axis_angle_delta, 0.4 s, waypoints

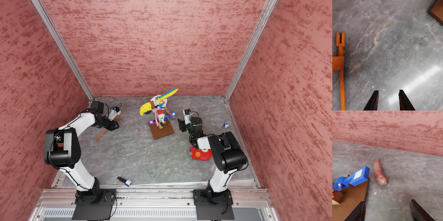R 440 -173 118, 88 34 -34, 36 -93 0, 56. L 397 273 92, 33 -32 -89, -53 -84 11, 26. Camera -124 -60 889, 64 0 -77, 0 -100 0

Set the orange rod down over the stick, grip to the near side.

right position: 0.0 0.0 0.0; gripper: 5.6
left position: 6.8 6.2 -1.0; rotation: 0.89 0.44 0.07 11.1; gripper: 2.5
